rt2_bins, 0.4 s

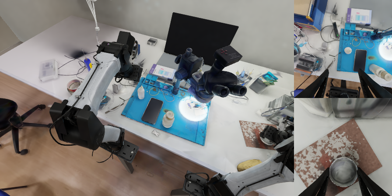R 367 -469 28, 40 -11 -91, -25 -97 1, 65. L 271 275 238, 45 8 -89, 16 -99 0, 71. Camera -127 16 719, 53 23 -81, 42 -91 1

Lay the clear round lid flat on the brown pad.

0 128 128 127 128 128 128 191 128 128 128 128 128 128 62
